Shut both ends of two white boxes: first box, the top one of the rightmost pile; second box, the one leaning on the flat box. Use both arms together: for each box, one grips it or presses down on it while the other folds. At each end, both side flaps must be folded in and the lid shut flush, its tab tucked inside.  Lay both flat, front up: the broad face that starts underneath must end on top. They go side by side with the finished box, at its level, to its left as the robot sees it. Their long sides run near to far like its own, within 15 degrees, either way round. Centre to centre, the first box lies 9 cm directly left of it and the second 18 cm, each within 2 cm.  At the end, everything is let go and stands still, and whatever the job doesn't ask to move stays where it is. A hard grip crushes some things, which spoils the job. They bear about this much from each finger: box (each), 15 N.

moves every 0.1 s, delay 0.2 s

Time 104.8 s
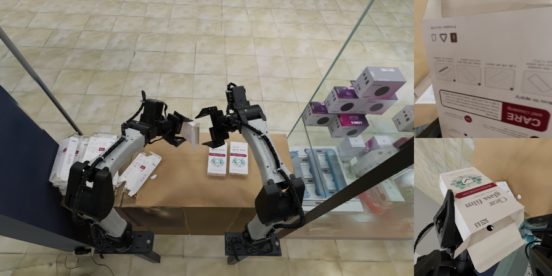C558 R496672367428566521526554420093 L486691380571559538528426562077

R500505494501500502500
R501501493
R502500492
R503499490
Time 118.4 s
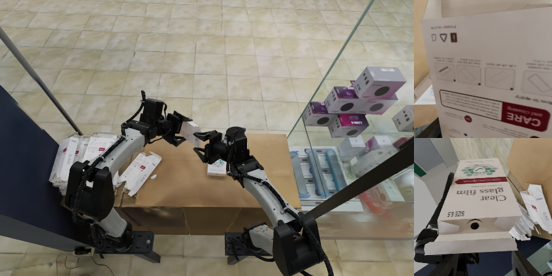C558 R493679361422532553498584446057 L486691381571559538528426562077

R498504519498496496500
R495497518501496498500
R495494514503497499500
R496495509503497500500
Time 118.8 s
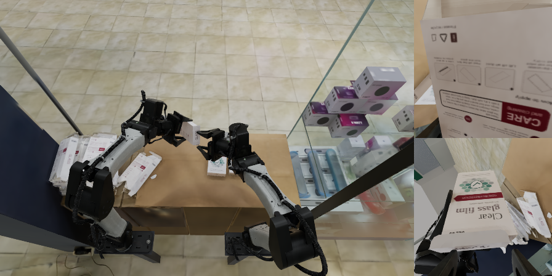C558 R495682364423536552501582443057 L486691381571559538528426562077

R496495507502497500500
R502492499502497500500
R507488491502496500500
R517483486506498502500
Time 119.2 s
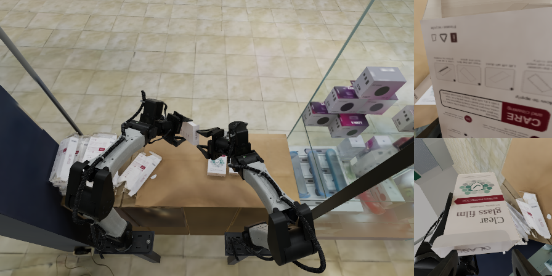C558 R495682365422537551502582443057 L486691381571559538528426562077

R525478481510500504500
R518484484509499503500
R507492491506498502500
R498497498504496501500
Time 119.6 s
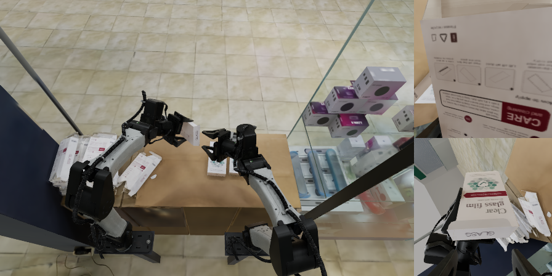C558 R501678361423533555498585447057 L486691380572559537528427562077

R497499499503496500500
R497497500503497500500
R498496501504497500500
R498496501503497500500
